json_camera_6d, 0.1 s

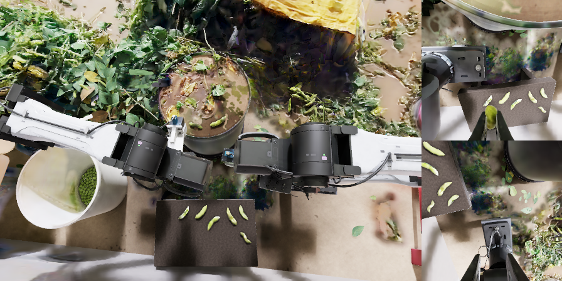R 135 71 554, -3 23 97, 22 -95 23, 29. L -78 73 598, 12 20 97, 99 7 -13, 12. Camera 927, -6 -23 -97
{"right": {"position": [0.135, 0.071, 0.554], "rotation": [-0.975, -0.219, 0.022, 0.219, -0.949, 0.227], "gripper": 0.029}, "left": {"position": [-0.078, 0.073, 0.598], "rotation": [0.093, -0.977, 0.190, 0.989, 0.069, -0.131], "gripper": 0.012}}

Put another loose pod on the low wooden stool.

{"right": {"position": [0.117, 0.037, 0.541], "rotation": [-0.996, 0.076, -0.040, -0.084, -0.969, 0.231], "gripper": 0.030}, "left": {"position": [-0.058, 0.110, 0.613], "rotation": [0.173, -0.969, 0.176, 0.979, 0.149, -0.138], "gripper": 0.011}}
